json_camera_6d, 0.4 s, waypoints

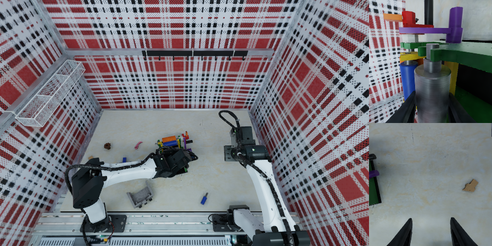R 225 146 763, -1 18 98, 100 -1 1, 50. L -66 158 846, -3 -23 97, 15 96 23, 40. Camera 879, 0 -65 -76
{"right": {"position": [0.225, 0.146, 0.763], "rotation": [-0.012, -0.983, 0.182, 1.000, -0.011, 0.010], "gripper": 0.050}, "left": {"position": [-0.066, 0.158, 0.846], "rotation": [0.989, -0.148, -0.008, 0.145, 0.963, 0.228], "gripper": 0.040}}

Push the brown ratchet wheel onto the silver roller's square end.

{"right": {"position": [0.225, 0.146, 0.763], "rotation": [-0.012, -0.983, 0.182, 1.000, -0.011, 0.010], "gripper": 0.051}, "left": {"position": [-0.065, 0.158, 0.847], "rotation": [0.989, -0.148, -0.008, 0.145, 0.963, 0.227], "gripper": 0.062}}
